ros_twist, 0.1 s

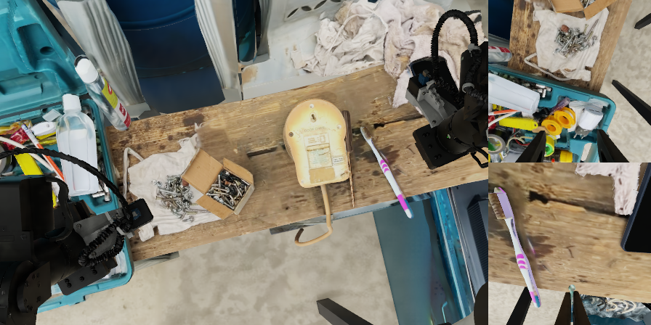R 340 -380 65, -2 1 -100, 19 -98 -1, 3. L 310 172 175, 22 -16 -96, -95 -27 -17, 50. Camera 245 -28 818, 19 -4 -98, -22 -98 0

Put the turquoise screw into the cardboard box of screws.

right_twist: {linear: {x: 0.011, y: 0.158, z: 0.050}, angular: {x: -0.01, y: -0.01, z: -0.05}}
right_gripper: {position: 0.000}
left_twist: {linear: {x: 0.000, y: 0.000, z: 0.000}, angular: {x: 0.00, y: 0.00, z: 0.00}}
left_gripper: {position: 0.050}
